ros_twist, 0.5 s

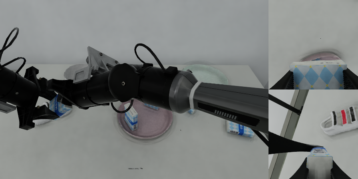R 329 189 189, 37 74 -56, 30 -66 -68, 18. L 324 222 166, 30 -39 -87, 95 18 25, 47. Camera 15 26 527, 71 0 -70, 0 -100 0

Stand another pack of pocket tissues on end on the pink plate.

right_twist: {linear: {x: -0.002, y: 0.000, z: -0.002}, angular: {x: 0.00, y: 0.00, z: 0.00}}
right_gripper: {position: 0.000}
left_twist: {linear: {x: 0.000, y: 0.000, z: -0.002}, angular: {x: 0.00, y: 0.00, z: 0.00}}
left_gripper: {position: 0.078}
